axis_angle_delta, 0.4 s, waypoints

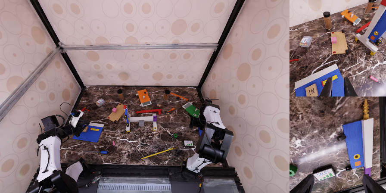R 250 -420 92, -6 -8 -99, -35 -93 10, 80. L 245 311 191, 71 -47 -53, -55 -84 1, 21. Camera -121 -72 885, 64 2 -77, 2 -100 -1

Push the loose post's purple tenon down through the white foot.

right position: -0.9 -3.6 0.0; rotation: -0.10 -0.12 0.99 10.6; gripper: 8.0
left position: -1.2 -1.8 0.8; rotation: -0.16 -0.38 -0.91 6.2
